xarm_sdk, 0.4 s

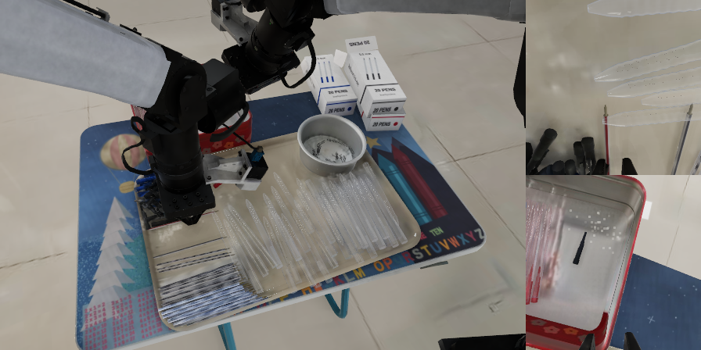R 427 23 111, 43 27 -86, 56 -83 2, 22. L 234 114 21, -1 1 -100, -97 -26 1, 13. Camera -72 42 491, 63 -7 -78, -7 -100 4
right.set_servo_cartesian([426.8, 23.0, 111.2, 178.5, -30.3, 34.6])
right.set_gripper_position(198)
left.set_servo_cartesian([234.3, 113.6, 21.0, 179.3, 0.6, -75.2])
left.set_gripper_position(119)

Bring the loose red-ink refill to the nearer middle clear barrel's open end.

right.set_servo_cartesian([424.1, 24.2, 130.9, 179.9, -31.9, 35.2])
right.set_gripper_position(201)
left.set_servo_cartesian([237.9, 110.8, 11.8, 180.0, 0.6, -74.9])
left.set_gripper_position(112)
